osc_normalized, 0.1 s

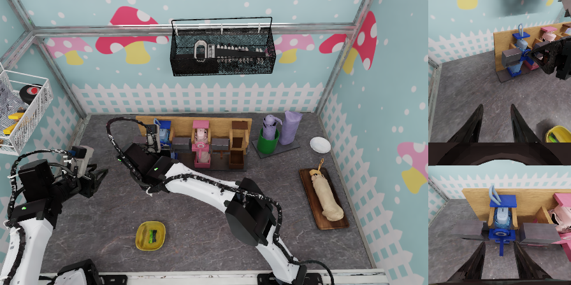R 388 117 203, 88 5 -46, 5 -100 -3, 48. L 297 290 211, 80 -37 -47, -42 -91 0, 43. Camera -116 -70 882, 61 0 -79, -1 -100 0

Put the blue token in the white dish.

[0.006, 0.001, -0.005, 0.000, 0.000, 0.000, -0.01, 0.000, 0.000, 0.000, 0.000, 0.000, 0.000, 0.11]
